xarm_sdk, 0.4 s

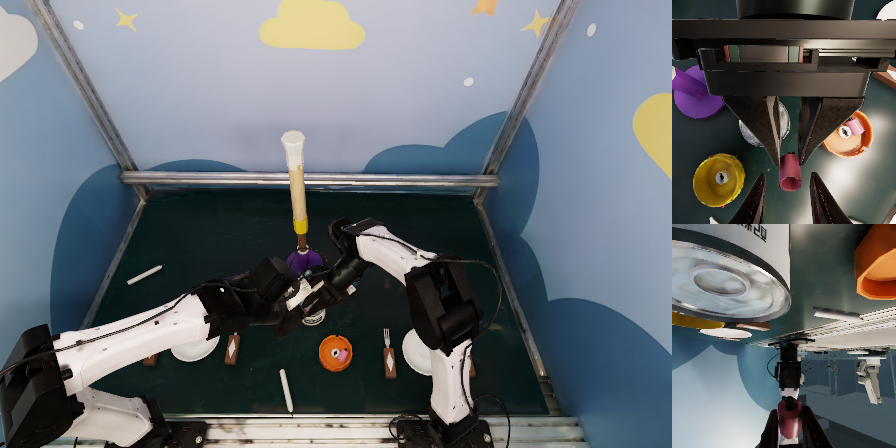R 246 -9 132, -44 69 -58, -82 -57 -6, 16. L 230 13 155, 38 -43 -82, -81 -58 -7, 35. Camera -125 -53 885, 64 -2 -77, -1 -100 2
right.set_servo_cartesian([245.8, -9.4, 131.6, -173.8, 54.2, -49.9])
right.set_gripper_position(136)
left.set_servo_cartesian([229.7, 12.6, 155.3, -174.8, -34.8, -57.7])
left.set_gripper_position(297)

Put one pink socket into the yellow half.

right.set_servo_cartesian([246.0, -9.3, 131.5, -173.7, 54.2, -49.8])
right.set_gripper_position(106)
left.set_servo_cartesian([229.0, 12.6, 142.4, -175.1, -34.0, -57.5])
left.set_gripper_position(288)
